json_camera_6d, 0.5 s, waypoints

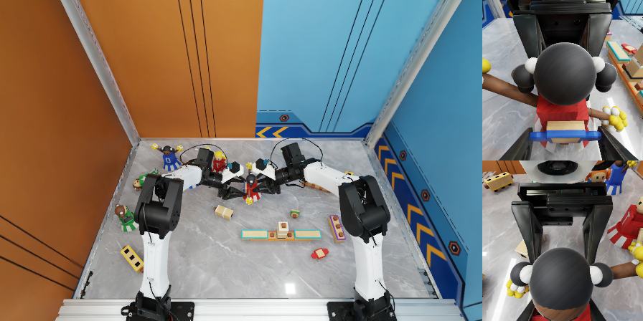R 54 96 947, -86 33 38, 1 -74 67, 40. L 7 105 957, 92 28 29, -2 75 -66, 63. Camera 883, 0 -64 -77
{"right": {"position": [0.054, 0.096, 0.947], "rotation": [-0.505, -0.583, -0.636, 0.011, -0.742, 0.671], "gripper": 0.040}, "left": {"position": [0.007, 0.105, 0.957], "rotation": [0.398, -0.602, -0.692, -0.019, 0.749, -0.663], "gripper": 0.063}}

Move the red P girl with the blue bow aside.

{"right": {"position": [0.068, 0.096, 0.955], "rotation": [-0.530, -0.607, -0.592, 0.050, -0.719, 0.693], "gripper": 0.000}, "left": {"position": [-0.007, 0.100, 0.965], "rotation": [0.417, -0.605, -0.678, 0.023, 0.753, -0.658], "gripper": 0.022}}
